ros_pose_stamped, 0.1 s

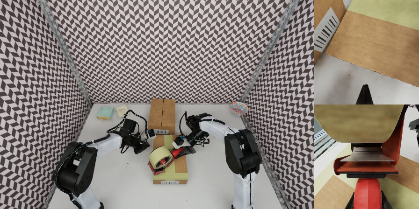R 267 -47 123, -45 72 -54, 85 52 -1, 27. L 344 102 69, 23 -60 -76, -94 -34 -1, 0. Camera -91 28 856, 70 3 -72, 2 -100 -1
right_pose: {position: {x: 0.2674, y: -0.0472, z: 0.1226}, orientation: {x: -0.429, y: -0.764, z: -0.231, w: 0.423}}
right_gripper: {position: 0.0272}
left_pose: {position: {x: 0.3443, y: 0.1018, z: 0.0686}, orientation: {x: 0.768, y: -0.541, z: 0.284, w: 0.193}}
left_gripper: {position: 0.0000}

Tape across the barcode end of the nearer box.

right_pose: {position: {x: 0.2713, y: -0.0491, z: 0.1113}, orientation: {x: -0.434, y: -0.766, z: -0.227, w: 0.416}}
right_gripper: {position: 0.0587}
left_pose: {position: {x: 0.3444, y: 0.1019, z: 0.0686}, orientation: {x: 0.768, y: -0.541, z: 0.284, w: 0.193}}
left_gripper: {position: 0.0006}
